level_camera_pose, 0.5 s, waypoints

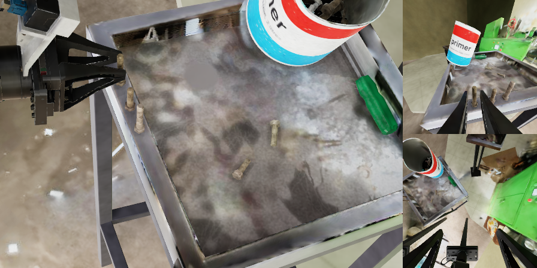R 351 390 195, 13 88 46, 97 -1 -25, 95. L -26 628 421, 97 9 21, 22 -2 -98, 24. Camera 692, 10 87 48, 99 -12 0
R588597299513588546597499475095 L494657355597509521522498402024

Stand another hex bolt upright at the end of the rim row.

L494640356597505523522514404024
